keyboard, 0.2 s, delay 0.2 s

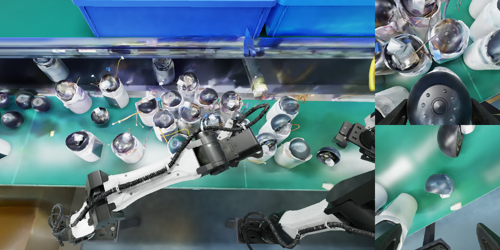R 525 667 204, 4 100 5, 81 0 -59, 93. L 115 648 211, 23 85 48, 89 1 -45, 73. Camera 825, 0 92 39, 100 0 0

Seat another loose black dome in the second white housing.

L> f6 x4
